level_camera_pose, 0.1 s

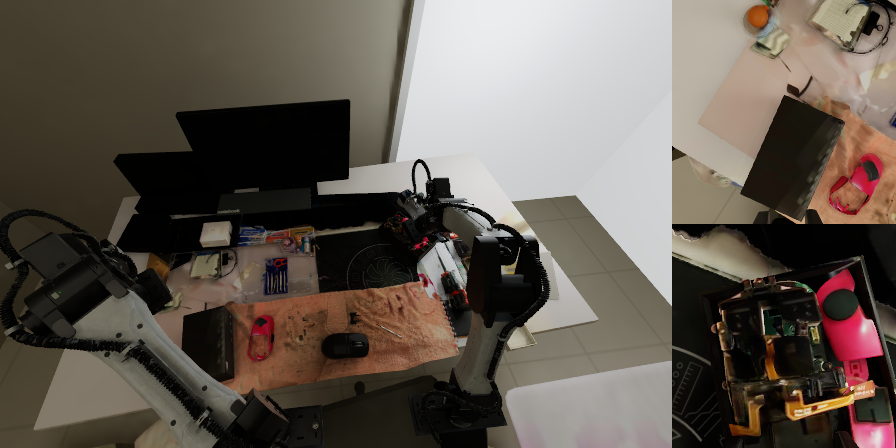R 218 735 546, -25 88 41, 86 1 51, 42. L -359 505 215, -29 89 35, 78 1 63, 17. Camera 804, -1 79 62, 100 2 0
R555684386475588541586501551042 L410626304471589535578501563017

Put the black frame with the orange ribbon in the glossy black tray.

R554688386475587541586501550031 L410626304471589535577501563016
